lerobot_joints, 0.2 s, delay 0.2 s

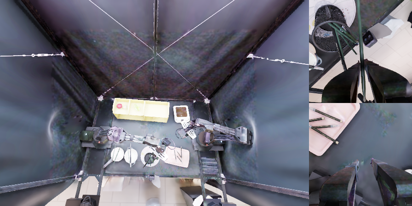R joints -17 -37 39 16 72 -51, 6 -239 214, -18 31 -93, 85 53 1, 16. L joints -11 36 -48 -20 99 -62, -176 -27 223, -33 5 -94, -66 -73 19, 5. Camera -216 3 1248, 44 -1 -90, 2 -100 2
{"right_j1.pos": -16.7, "right_j2.pos": -36.9, "right_j3.pos": 39.3, "right_j4.pos": 16.0, "right_j5.pos": 72.3, "right_j6.pos": -51.2, "right_grip.pos": 26, "left_j1.pos": -10.6, "left_j2.pos": 36.3, "left_j3.pos": -48.2, "left_j4.pos": -19.9, "left_j5.pos": 99.3, "left_j6.pos": -61.8, "left_grip.pos": 8}

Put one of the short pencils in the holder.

{"right_j1.pos": 1.8, "right_j2.pos": -31.0, "right_j3.pos": 43.0, "right_j4.pos": 9.9, "right_j5.pos": 64.6, "right_j6.pos": -50.3, "right_grip.pos": 48, "left_j1.pos": -8.4, "left_j2.pos": 31.3, "left_j3.pos": -38.9, "left_j4.pos": -31.1, "left_j5.pos": 100.3, "left_j6.pos": -69.6, "left_grip.pos": 0}
